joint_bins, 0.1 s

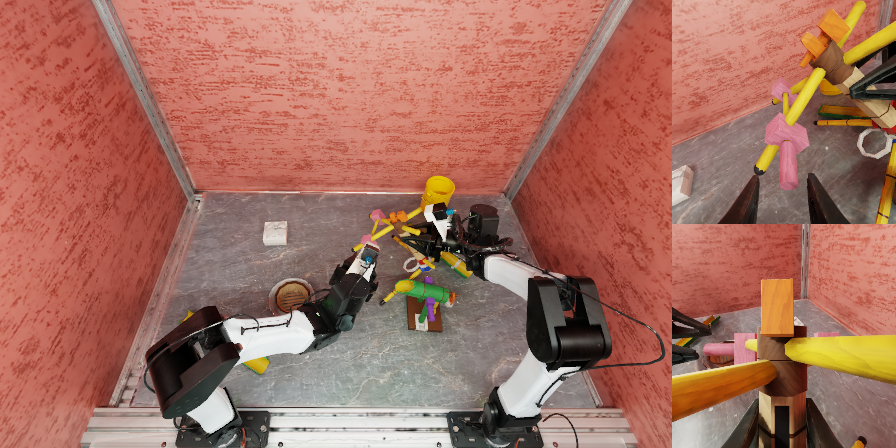R joints 2 100 57 21 -68 -18, 408 -131 198, 30 94 -16, 95 -31 -5, 28. L joints -56 92 47 29 -38 4, 333 -8 196, 93 -30 -22, -34 -91 -23, 35. Camera -116 61 883, 63 -1 -77, 0 -100 1

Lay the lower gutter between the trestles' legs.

128 128 128 127 128 128 0 128 128 128 128 128 128 96
